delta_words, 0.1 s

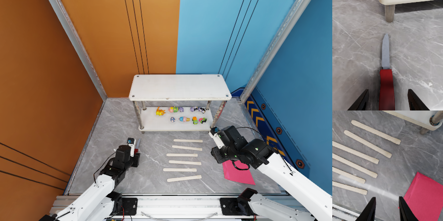R 242 635 261, -15 91 38, 93 0 37, 34. L -193 761 303, 10 73 67, 99 0 -15, 56. Camera 797, 0 77 64, 100 1 0

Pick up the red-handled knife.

R right 0 open 1 L left 1 down 9 away 2 tipaway 1 close 1
